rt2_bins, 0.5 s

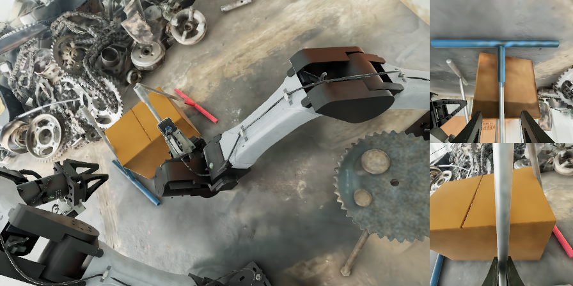R 340 180 99, 92 9 -37, 2 -98 -19, 10. L 413 377 127, 14 -64 -76, 97 23 -1, 46. Camera -83 84 703, 51 3 -86, -55 -75 -35

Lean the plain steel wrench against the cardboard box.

0 130 128 122 128 128 128 255 128 128 128 128 128 128 127
